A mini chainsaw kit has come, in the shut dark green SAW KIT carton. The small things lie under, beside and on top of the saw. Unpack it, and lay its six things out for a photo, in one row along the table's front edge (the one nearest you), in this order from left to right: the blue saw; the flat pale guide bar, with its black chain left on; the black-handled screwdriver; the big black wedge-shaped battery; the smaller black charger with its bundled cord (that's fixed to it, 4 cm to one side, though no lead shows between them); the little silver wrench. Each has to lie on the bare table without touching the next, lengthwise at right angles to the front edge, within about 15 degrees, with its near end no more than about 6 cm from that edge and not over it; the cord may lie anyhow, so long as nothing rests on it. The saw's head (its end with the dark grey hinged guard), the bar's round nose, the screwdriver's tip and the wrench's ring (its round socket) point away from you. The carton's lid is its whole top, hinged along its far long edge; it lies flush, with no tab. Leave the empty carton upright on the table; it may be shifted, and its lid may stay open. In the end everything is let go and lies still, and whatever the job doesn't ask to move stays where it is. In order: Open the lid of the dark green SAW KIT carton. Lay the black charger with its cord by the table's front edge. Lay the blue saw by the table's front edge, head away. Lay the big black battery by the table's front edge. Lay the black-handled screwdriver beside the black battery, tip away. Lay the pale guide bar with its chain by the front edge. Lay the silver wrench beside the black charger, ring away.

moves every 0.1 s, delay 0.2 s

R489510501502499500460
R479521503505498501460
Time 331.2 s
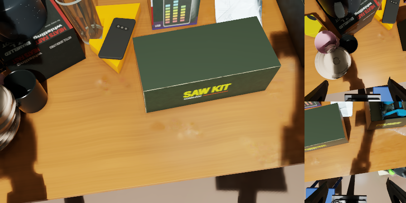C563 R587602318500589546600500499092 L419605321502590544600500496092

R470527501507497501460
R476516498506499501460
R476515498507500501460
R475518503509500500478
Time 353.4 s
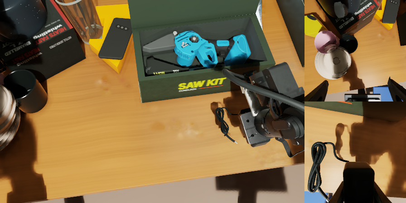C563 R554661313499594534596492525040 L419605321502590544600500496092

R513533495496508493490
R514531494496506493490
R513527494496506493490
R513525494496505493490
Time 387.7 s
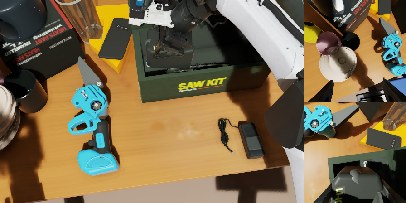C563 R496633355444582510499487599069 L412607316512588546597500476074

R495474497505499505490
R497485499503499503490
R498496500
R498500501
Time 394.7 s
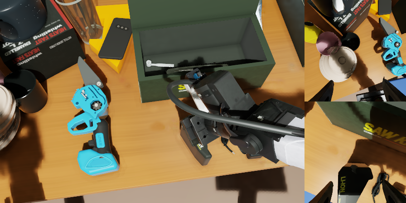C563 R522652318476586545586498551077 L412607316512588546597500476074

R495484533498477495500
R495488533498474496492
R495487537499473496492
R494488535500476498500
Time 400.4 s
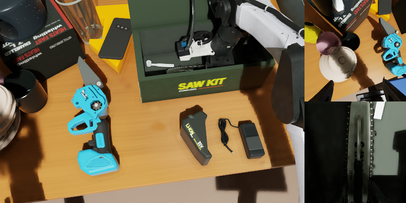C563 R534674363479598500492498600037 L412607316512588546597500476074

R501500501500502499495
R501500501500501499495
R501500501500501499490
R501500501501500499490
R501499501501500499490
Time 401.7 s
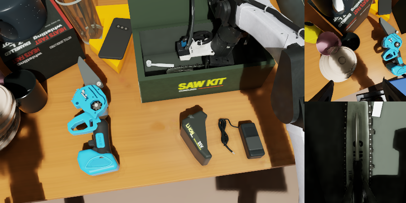C563 R534675363480598500494498600015 L412607316512588546597500476074

R498472507504500501500
R497462508505500501500
R497448506507500502500
R497437505509500503500
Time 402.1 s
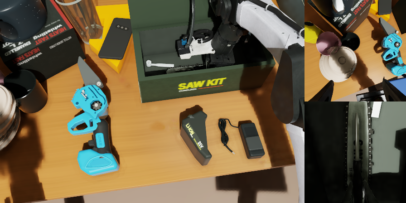C563 R534672363480598500494499600015 L412607316512588546597500476074

R497429503511500503500
R497420503514501504500
R498421501514501504500
R499428497513502504500
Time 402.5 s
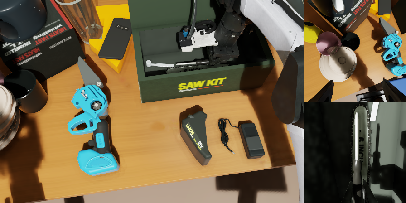C563 R535662362481598499494500600015 L412607316512588546597500476074

R498448499510501503500
R498464500508501502500
R497474502507500502500
R498477501506500502500
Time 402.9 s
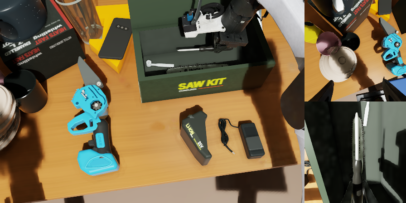C563 R535647361479598506496493600015 L412607316512588546597500476074

R498477501505500502500
R497477501506500502500
R497478502506500502500
R498484501505500501500
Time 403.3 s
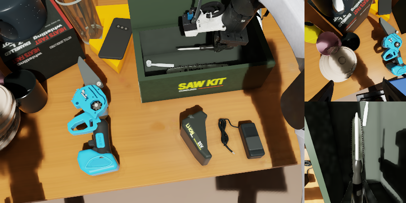C563 R535645361479598507496492600015 L412607316512588546597500476074

R499491502
R499498502
R499502501
R499503501
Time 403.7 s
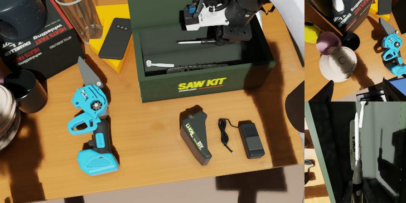C563 R535640361478597512497487599015 L412607316512588546597500476074

R499504500
R499504500
R499504500
R499503499
R499503499
R499503499
R499503499
R493504486497506500500
R487505472496512500500
R486502464494514499500
R485491461497519501500
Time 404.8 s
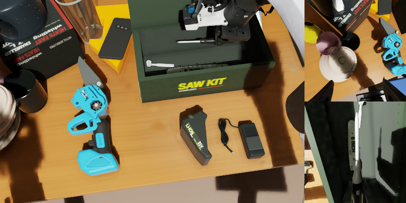C563 R534643359479597511501489599015 L412607316512588546597500476074

R485486462500523502500
R492490470499520501500
R490493468499521501500
R490499467499524501500
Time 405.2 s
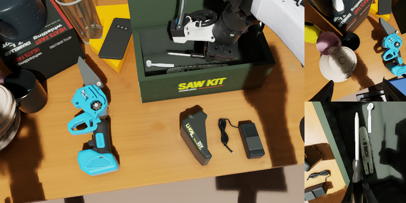C563 R527640348480597513517490598015 L412607316512588546597500476074

R493501470498520500500
R491499469499522501500
R491500468500524501500
R495502471499520501500
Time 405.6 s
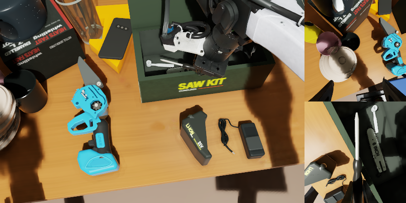C563 R522640339481597517535490593015 L412607316512588546597500476074

R493502470499522501500
R493504468500525501500
R495504472500521501500
R494504471500522501500
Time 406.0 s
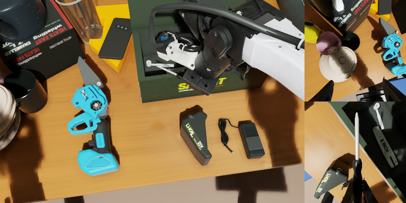C563 R517641329484597521552491585015 L412607316512588546597500476074

R494506470500525501500
R496506475500521500500
R495509475500523501500
R494512474500526501500
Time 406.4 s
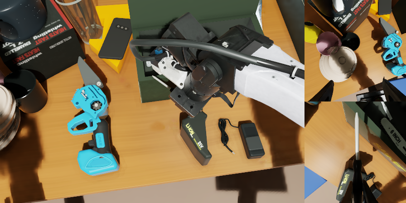C563 R512643319487597523567492574015 L412607316512588546597500476074

R492520470499529500500
R490526472498530499500
R497521484498525498500
R497527487498525498500
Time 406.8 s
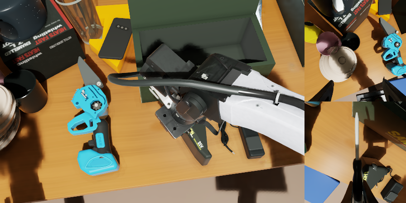C563 R507647310491597524582494557015 L412607316512588546597500476074

R495536486497527497500
R494546483496525496500
R496550485496524496500
R501547489497521496500
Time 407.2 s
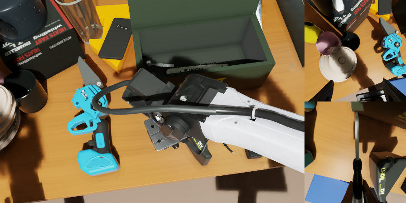C563 R503652306494597524591496540015 L412607316512588546597500476074

R505535493498516496500
R507531496499510496500
R507529499500506497500
R508530498500504496500
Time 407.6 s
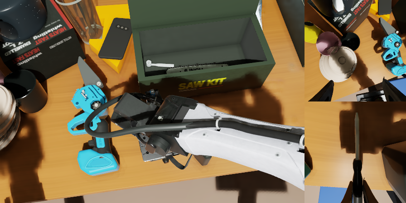C563 R500663302497598521597498523015 L412607316512588546597500476074

R510529497499503494500
R509525497499502494500
R509523498500501495500
R509521498500501495500
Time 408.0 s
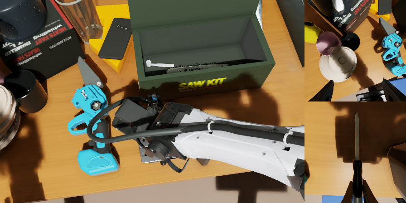C563 R499669303497598521598499519015 L412607316512588546597500476074

R510521498500501495500
R510522498500501495500
R511521498500500495500
R511518497500500494500
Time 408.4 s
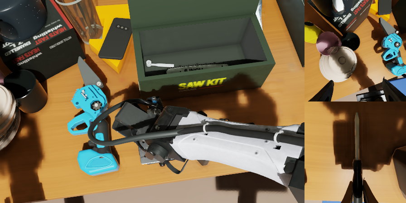C563 R498672303496597522598500518015 L412607316512588546597500476074

R511514497499500494500
R510513498500500494500
R510512498500500494500
R510512498500500494500
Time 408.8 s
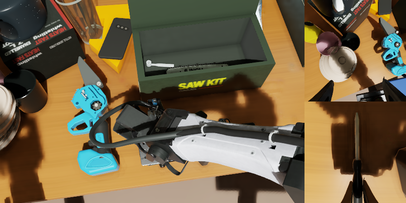C563 R498674303496597522598500518015 L412607316512588546597500476074

R509510498500500495500
R507506499500500497500
R504502500
hold
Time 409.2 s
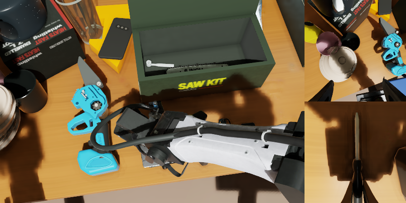C563 R500676302500598522598496518015 L412607316512588546597500476074

hold
hold
R500500500500500500514
R500500500500500500512
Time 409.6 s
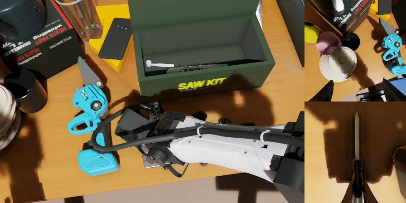C563 R501677302501598522598495518015 L412607316512588546597500476074

R500500500500500500507
hold
hold
hold
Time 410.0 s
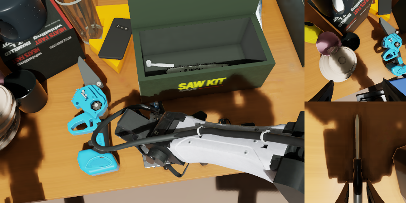C563 R501677302501598522598495518026 L412607316512588546597500476074

R494488503501500503508
R489476506502500505508
R489466506502500505500
R486456507503500506500
R485438513504496507500
R485425519505492508500
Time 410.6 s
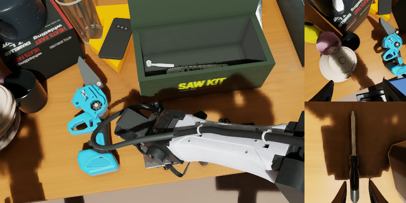C563 R502675301504598520598492518034 L412607316512588546597500476074

R488426532506484509508
R495435542506478509508
R505450545505475506508
R508460541504473505500
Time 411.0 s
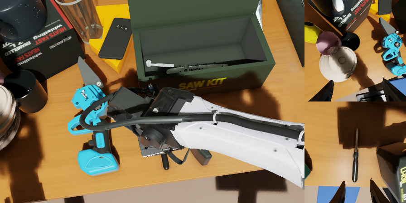C563 R501656308500597523596494528041 L412607316512588546597500476074

R505466531503476505500
R505468532503475505500
R506470536502474505500
R505474533502478505500
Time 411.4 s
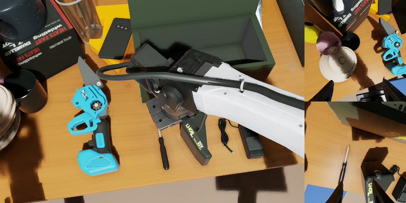C563 R506650319496597523588493547045 L412607316512588546597500476074

R505478534502477505508
R506482534501475504508
R504484532501477504500
R506484535502477505500
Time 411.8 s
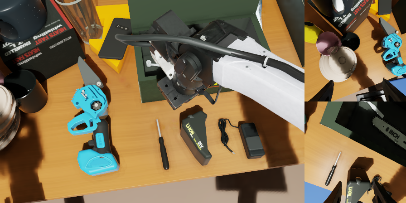C563 R510645329491597524579493561051 L412607316512588546597500476074

R506484537502475505500
R505485534502477505500
R505488536503476505507
R505489538503475506508
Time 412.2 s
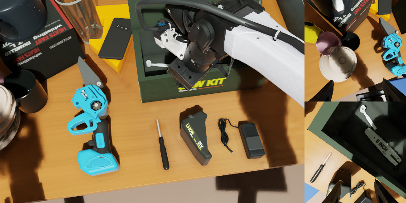C563 R515642340486597521566493575052 L412607316512588546597500476074

R504490535503477506500
R507495536503476506500
R507498536503474506500
R504498531504478507500
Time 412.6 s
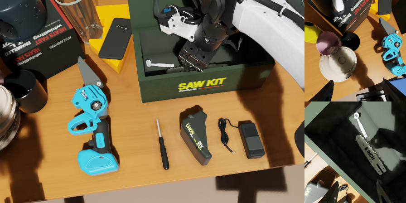C563 R520642352481597518549493587060 L412607316512588546597500476074

R506506529504477507500
R506511528504476507500
R505511525503478507500
R506520516501480508500
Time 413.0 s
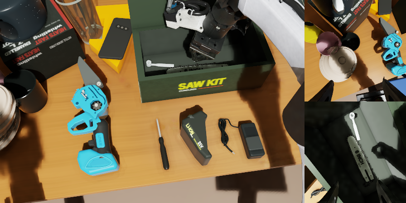C563 R524646361476596515530493595060 L412607316512588546597500476074

R504526509500481509500
R503528506499483509500
R504530501497485508500
R501530499497489507500
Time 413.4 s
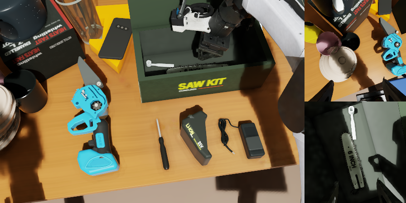C563 R528654365471595511514493599060 L412607316512588546597500476074

R499524498498491508500
R498518497498493508500
R498515497497495507500
R499513499498496507500
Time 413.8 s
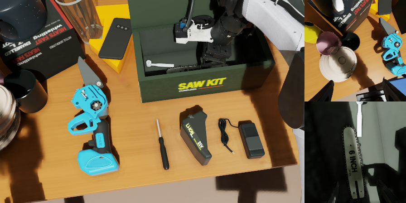C563 R529663364468595506505496600060 L412607316512588546597500476074

R498512500498497507500
R499512499498498506500
R499511500498498506500
R499511499498498506500
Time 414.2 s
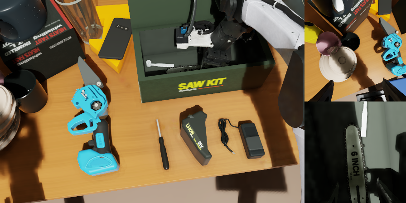C563 R529666364467594504502496600060 L412607316512588546597500476074

R499509500498498506500
R499507500498499506500
R499504500498499506500
R499502501498499506500
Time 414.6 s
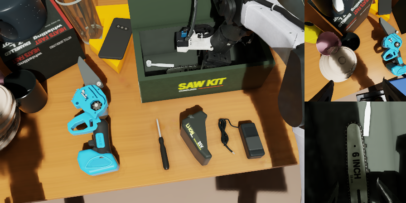C563 R529669363466594503501497600060 L412607316512588546597500476074

R499502501498499505500
R499502501499499505500
R499500502499500505500
R499498501499500505500
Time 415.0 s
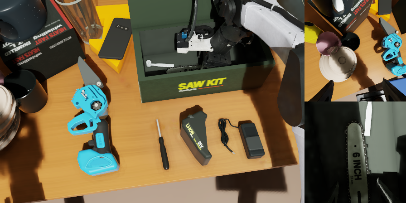C563 R529670363465594502500498600060 L412607316512588546597500476074

R499499501500500503500
R498499501
hold
hold
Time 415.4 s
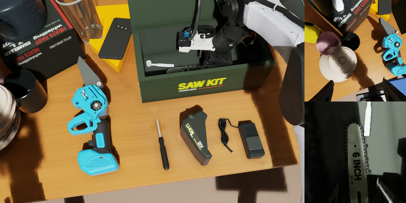C563 R529670363462592501501499600060 L412607316512588546597500476074

hold
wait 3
R500506500
R500510500
R500514498
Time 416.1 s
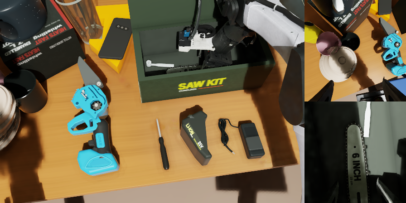C563 R529670364461592502501498600060 L412607316512588546597500476074

R501515496498499499500
R501514496
R501513496
R502512496
